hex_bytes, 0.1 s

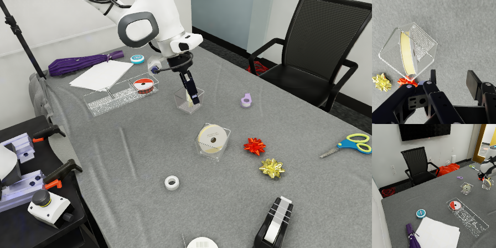R 3 474 635, 29 93 -20, -16 26 95, 45. Camera 632, -4 68 73, 100 5 0

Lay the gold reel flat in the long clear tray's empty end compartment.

7F676E82A81A8877B8795
